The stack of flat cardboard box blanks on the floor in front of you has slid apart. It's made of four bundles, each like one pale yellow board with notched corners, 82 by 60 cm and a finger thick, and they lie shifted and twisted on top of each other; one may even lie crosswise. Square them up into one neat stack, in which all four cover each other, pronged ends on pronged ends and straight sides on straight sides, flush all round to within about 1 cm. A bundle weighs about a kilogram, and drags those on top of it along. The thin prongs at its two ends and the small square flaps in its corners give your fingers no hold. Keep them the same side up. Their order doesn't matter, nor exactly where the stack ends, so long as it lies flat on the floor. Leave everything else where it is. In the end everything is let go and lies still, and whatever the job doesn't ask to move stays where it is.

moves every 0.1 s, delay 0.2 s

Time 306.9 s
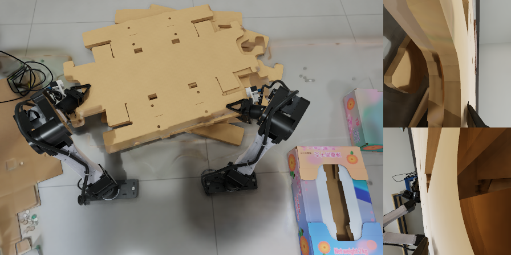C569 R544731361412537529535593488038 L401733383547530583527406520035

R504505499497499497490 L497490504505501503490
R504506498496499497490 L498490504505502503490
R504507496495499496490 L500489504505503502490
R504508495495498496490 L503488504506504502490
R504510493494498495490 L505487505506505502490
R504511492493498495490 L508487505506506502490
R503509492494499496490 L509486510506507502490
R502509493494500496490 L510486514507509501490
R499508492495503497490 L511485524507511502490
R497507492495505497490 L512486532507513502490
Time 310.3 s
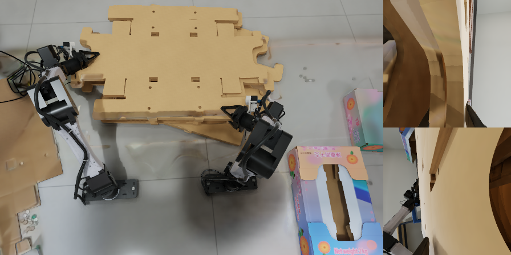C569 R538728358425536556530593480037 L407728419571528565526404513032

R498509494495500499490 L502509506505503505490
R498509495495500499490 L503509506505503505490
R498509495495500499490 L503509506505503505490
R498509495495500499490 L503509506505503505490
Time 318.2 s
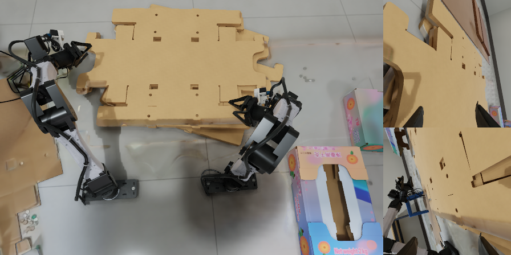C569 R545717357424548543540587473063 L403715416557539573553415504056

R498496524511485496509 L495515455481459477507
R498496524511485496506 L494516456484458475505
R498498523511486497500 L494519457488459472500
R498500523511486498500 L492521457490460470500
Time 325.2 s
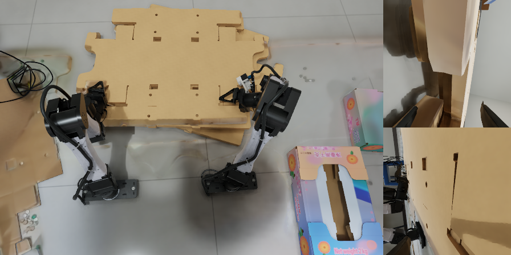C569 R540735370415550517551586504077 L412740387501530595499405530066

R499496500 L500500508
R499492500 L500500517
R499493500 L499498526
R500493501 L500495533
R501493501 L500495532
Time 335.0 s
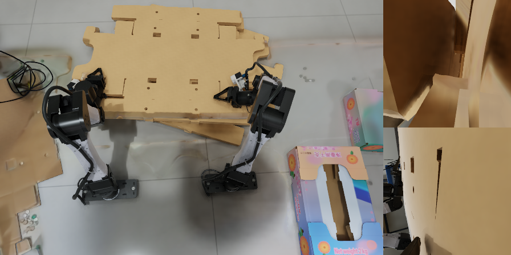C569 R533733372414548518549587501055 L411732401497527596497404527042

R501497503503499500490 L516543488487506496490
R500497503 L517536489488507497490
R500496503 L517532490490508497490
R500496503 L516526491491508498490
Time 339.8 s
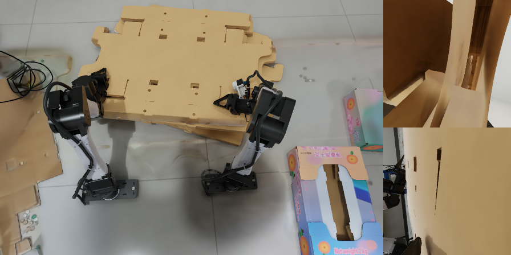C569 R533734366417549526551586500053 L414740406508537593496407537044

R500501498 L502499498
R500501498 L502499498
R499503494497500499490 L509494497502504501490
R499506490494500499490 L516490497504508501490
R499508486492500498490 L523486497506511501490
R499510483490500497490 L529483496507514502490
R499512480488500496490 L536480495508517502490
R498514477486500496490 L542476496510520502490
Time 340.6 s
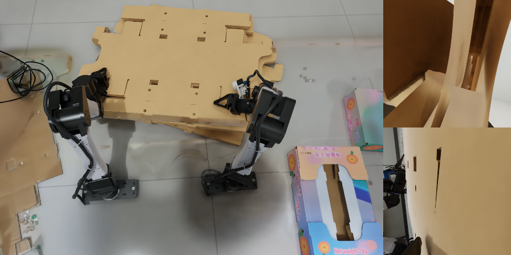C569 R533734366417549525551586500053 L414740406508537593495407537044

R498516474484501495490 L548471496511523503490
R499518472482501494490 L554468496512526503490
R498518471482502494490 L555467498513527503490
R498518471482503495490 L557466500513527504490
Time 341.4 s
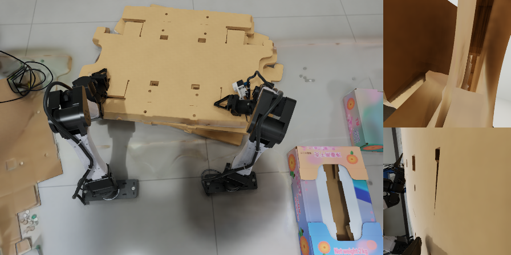C569 R534735365417550524551586499053 L414740405509536593496407537044

R497517468482507496490 L564466512513531503490
R498516470482506496490 L564465512513530503490
R498516471481505496490 L563465511513530503490
R498516472482506496490 L565466513513530502490
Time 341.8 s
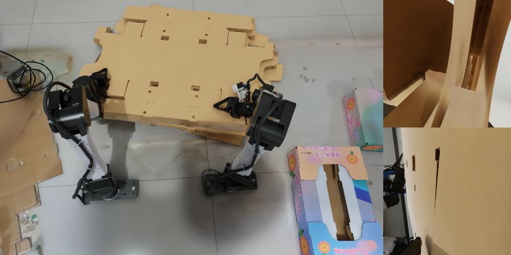C569 R533735363417550526551586498053 L415740405510536593497407537044

R497516472482506496490 L565466513513530502490
R497516472482506497490 L565466512513530502490
R498517474482505497490 L564466510513529502490
R498517474482505497490 L563466509513529502490
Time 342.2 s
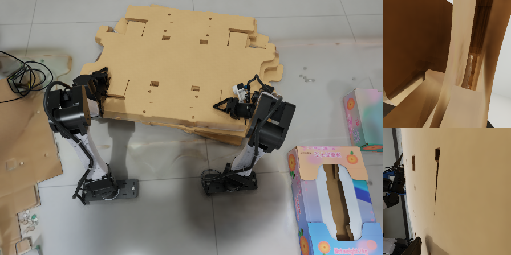C569 R533735362418550527551586497053 L415740406512537592497407537044

R497516473483506497490 L566466512513530502490
R497517472482506497490 L566466512513530502490
R497516473482505497490 L566466511513530502490
R498516474482505497490 L565466509513529502490
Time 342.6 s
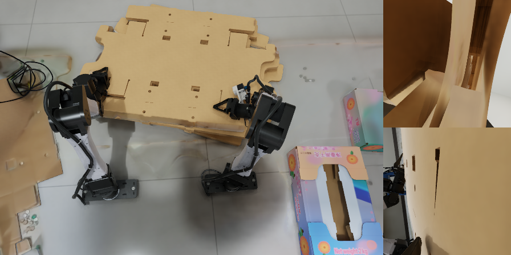C569 R533735362418550528551586497053 L415740407512537592498407537044

R498516475483505497490 L565466509513529502490
R498516475483504497490 L565466509513529502490
R498517475482504497490 L564466509513529502490
R498517475483504497490 L564467509513529502490
R498516475483504497490 L565466509513529502490
R498517475483504497490 L565466509513529502490
R498517475483504497490 L564466509513529502490
R498516476483504497490 L564467508513529502490
R498516475483506498490 L566467511513530502490
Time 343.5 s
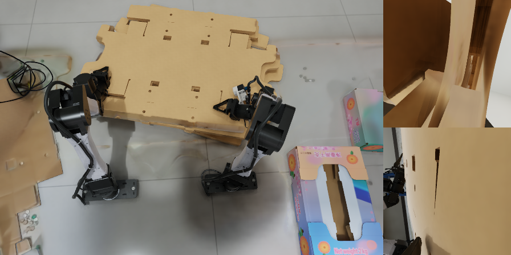C569 R533735361418550529551586496053 L416740407513537592498407537044

R498516476483505498490 L566467511513530502490
R498516476483505498490 L566467511513530502490
R498516478484504498490 L564467509513529502490
R498515479484504498490 L564467508513529501490
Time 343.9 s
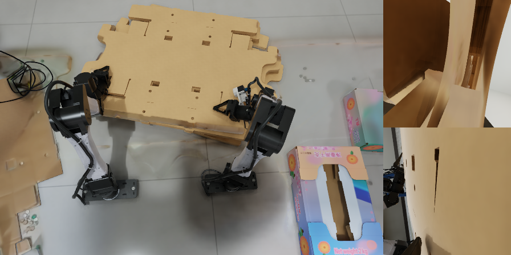C569 R533735360419550529551586495053 L416740408514537592499407537044

R497515477484506498490 L567467511513530501490
R497515477484506498490 L566467511513530501490
R498514478484505498490 L566467510513529501490
R498514480484505498490 L565467508513528501490
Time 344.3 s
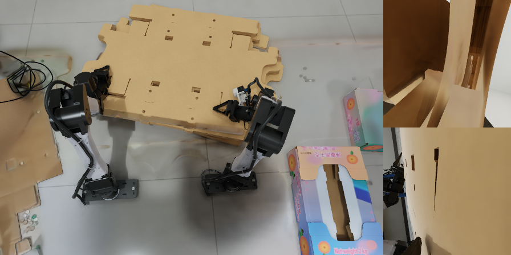C569 R533735359419550530551586494053 L417740409515537592499407537044

R498514481485504498490 L564467508513528501490
R498514481484504498490 L564467508513528501490
R498515481485504498490 L564467508513528501490
R499514481485505498490 L564467508513528501490
R499514481485505498490 L564467508513528501490
R499513481485506499490 L567467510513529501490
R499513483486505499490 L566467510513528501490
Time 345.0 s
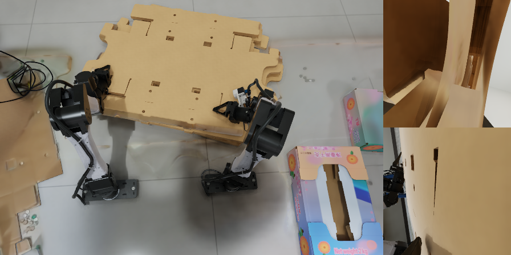C569 R532735358419551530551586493053 L417740409516537592500407537044

R499513484486505499490 L565467509513528501490
R499512485486505499490 L564467508513527501490
R499511484486506499490 L567467511513529501490
R499511484486506500490 L567467511513528501490
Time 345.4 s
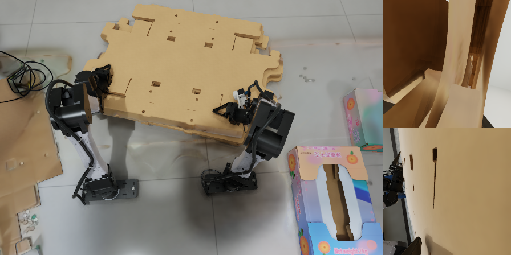C569 R532735357420551531551586492053 L418740410518537591500407537044

R499512485487505500490 L566467510513528501490
R499511487487505500490 L564467508513527501490
R498510485487506500490 L567467510513528500490
R498510485487506500490 L567467510512528500490
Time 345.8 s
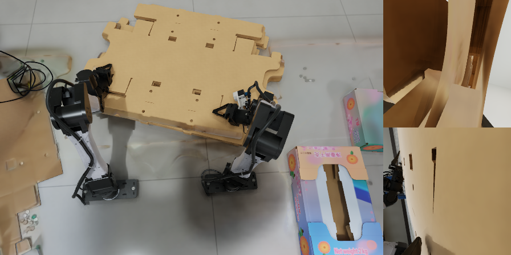C569 R532736357420551531551585491053 L419740411519537591501407537044

R498510486487506500490 L566467509512528500490
R499510488488505500490 L565467508513527500490
R499510489488505500490 L564467507513527500490
R499510487488506501490 L567468509512528500490
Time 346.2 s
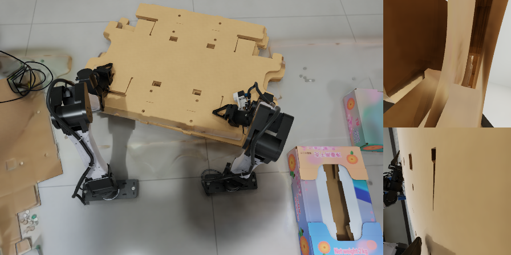C569 R532735356420551532551585490053 L419740412520537591502407537044

R499510487488506501490 L567467509512528500490
R498510487488505501490 L566467508513527500490
R498509488488505501490 L564467506513527500490
R498509487488506501490 L567468509512528500490
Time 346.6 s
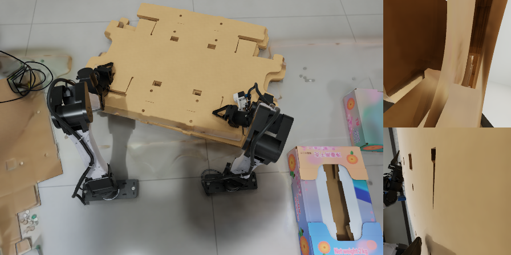C569 R532736355421551533551585489053 L420740413521537591502407537044

R498509487488506501490 L567467509512528500490
R498509488488506501490 L566467508512527500490
R498509489489505501490 L565467505513526500490
R498508488489506501490 L566468507512527500490
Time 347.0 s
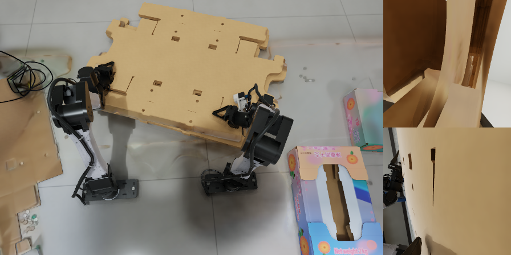C569 R532736355421551534551585488053 L421740414522537590503407537044

R498508488489506501490 L566468507512527500490
R498508488488505501490 L565467506512527500490
R499509490489505501490 L564467505512526500490
R499508489489505502490 L566467507513527500490
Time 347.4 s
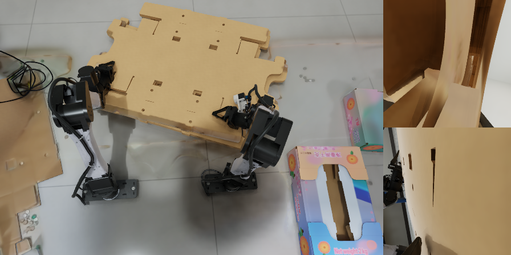C569 R532736354422552535551585488053 L421740415523537590503407537044

R498508489489505502490 L566467507513527500490
R498509489489505502490 L566468506512527500490
R498508489489505502490 L565468505512526499490
R498508489489505502490 L565467505512526499490
R498508489489505502490 L565467505512526499490
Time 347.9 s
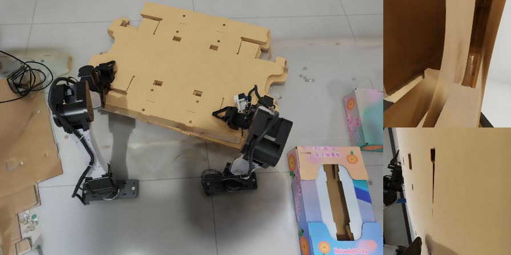C569 R532736354422552535551585488053 L422740415524537590503407537044

R498508490489505502490 L564467504512526499490
R498508489489505502490 L566467506512527499490
R498508489489505502490 L566467506512527499490
R498508489489505502490 L566467506512527499490
R498508489489505502490 L565468505512526499490
R497507489490505502490 L566468506512527499490
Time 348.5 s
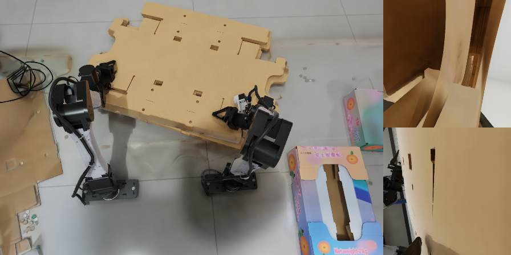C569 R532736354422552535551585487053 L422740416525537590504407537044

R497507490490505502490 L566468505512527499490
R498507490490505502490 L565467505512526499490
R498507491490504502490 L564467504512526499490
R498507492490504502490 L564467504512525499490
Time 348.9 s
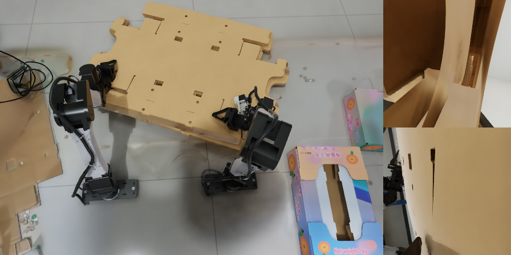C569 R532736353423552536550585486053 L423740416526537589504407537044

R500504497492504502490 L554469505512522500490
R503500502495505501490 L545471507512518501490
R503500502495505501490 L545471507512518501490
R504498505496504501490 L538472508511516502490
R505496507498504501490 L533473509511514502490
R506494510499505500490 L529474510511512503490
R507493511500505500490 L526475510511511503490
R507492513500505500490 L523475510511510503490
R508491514502505500490 L520476511510509503490
R509490516502505500490 L517476511510508504490
R509489517503505500490 L514476512510507504490
R510488518504505500490 L512477512510506504490
R510488518504505500490 L512477512510506504490
R510488518503505500490 L513477512510506504490
R510488518503505500490 L513477512510506504490
R510488518503505500490 L513477512510506504490
R510488518503505500490 L513477512510506504490
R510488518503505500490 L512477512510506504490
R510488518503505500490 L513477512510506504490
R510488518503505500490 L513477512510506504490
R511487517503507499490 L503473511512504506490
R513486515503509497490 L494470510513502508490
R514486514503510496490 L485468508514500509490
R515487512503511495490 L477465507515498511490
R514492511502509496490 L479467506514498512490
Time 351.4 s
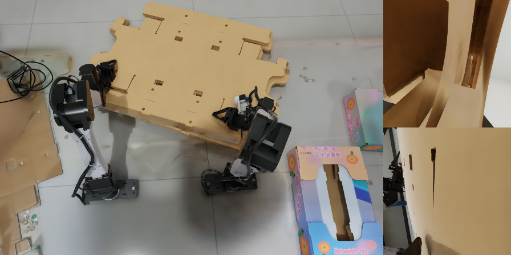C569 R532734353423551538550585486053 L423740416527536589503407536044

R513495509501508496490 L484469506513499512490
R512498508500506497490 L485470506513499512490
R511499508500505497490 L487471505513499512490
R510499507500505497490 L488471505513500512490
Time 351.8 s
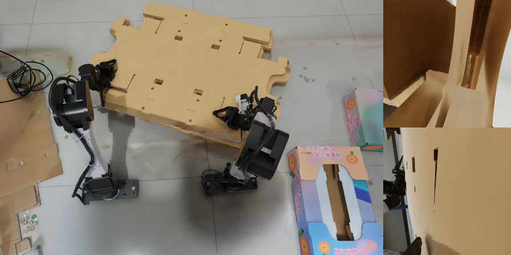C569 R532732354425551542550585487053 L423739416528535590502407536043

R510499506500505497490 L489472504512500511490
R509500506500504497490 L491473504512500511490
R508500505500504498490 L492473503512501511490
R508500505500504498490 L491473503512501511490
R507500504500503498490 L491473502512501510490
R507500504500503498490 L492474502511501510490
R506500503500503498490 L493474502511501510490
R509498507501503497490 L494473502511502510490
R512497510503504496490 L495472503512502510490
R515495513505504494490 L496471503512502510490
R517493516506505493490 L497470504512503510490
R520492519507505492490 L498469504513503510490
R522490522509505491490 L499468504513503510490
R524490524509505491490 L501469506513503509490
R524490525508505491490 L502469507512503509490
R525490527508505491490 L503470509512503509490
R525490529508505491490 L504471510512503509490
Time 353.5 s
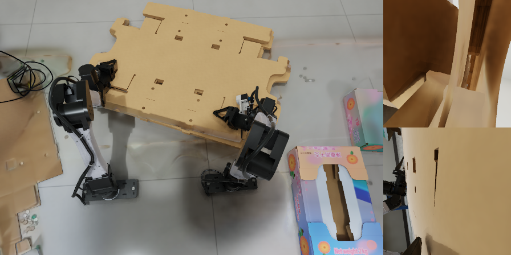C569 R532732354425550543550586487053 L423739416528535590502407536043

R527490532508505491490 L505471512512503509490
R528490534508504491490 L506471514511503509490
R529490536508504491490 L508472516511503509490
R529490537508504491490 L508472518511504509490
R527491533508504491490 L507473516511504509490
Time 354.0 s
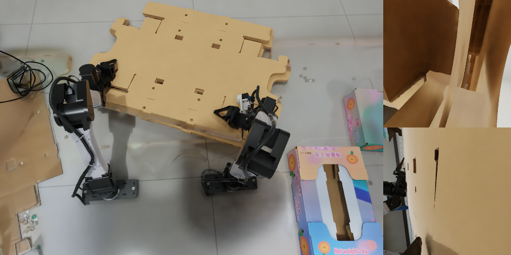C569 R533732355425550543550586488053 L424739417528535590501407536043

R525491530507504491490 L506474513511504509490
R521494525505503492490 L507476513511505509490
R518496523504502494490 L509477514511505508490
R517496523504503494490 L508477513511505508490
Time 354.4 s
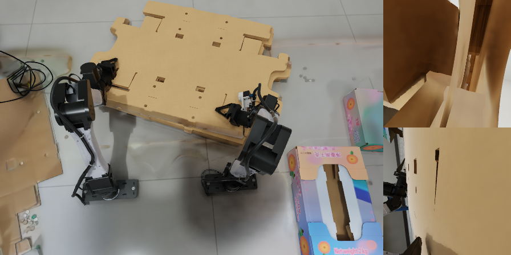C569 R534732357425550543550586488053 L425739418527535590501407536043

R515497521503502495490 L509478514510505508490
R512498518502502496490 L510478514510505508490
R510499517501501497490 L511478515510505508490
R508500515500500498490 L512479515509505508490
